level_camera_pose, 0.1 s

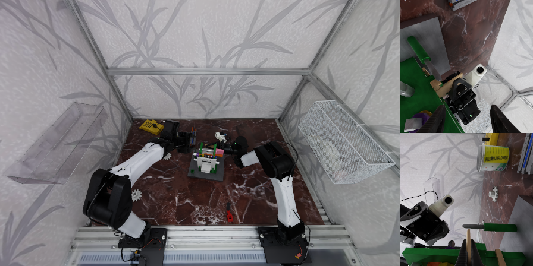R 48 689 468, -99 -2 13, -1 100 4, 4. L -29 619 449, 63 63 47, 7 -64 77, 54. Camera 800, 0 77 64, 100 0 0
R512672367401498513499600504004 L493655362563563547507436577054

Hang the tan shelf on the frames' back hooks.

R512673367401499513499600502000 L493655362563563547507436577055
